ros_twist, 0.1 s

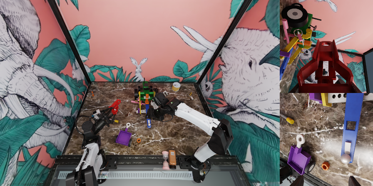R 250 -13 157, 9 47 -88, 5 -89 -46, 59. L 272 243 203, 81 -59 2, 12 21 97, 60. Camera -118 71 880, 63 -2 -77, 0 -100 2

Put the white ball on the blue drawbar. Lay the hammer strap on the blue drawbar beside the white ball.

right_twist: {linear: {x: 0.017, y: 0.016, z: 0.068}, angular: {x: 0.65, y: -0.07, z: -0.25}}
right_gripper: {position: 0.060}
left_twist: {linear: {x: 0.000, y: 0.000, z: 0.000}, angular: {x: 0.00, y: 0.00, z: 0.00}}
left_gripper: {position: 0.018}
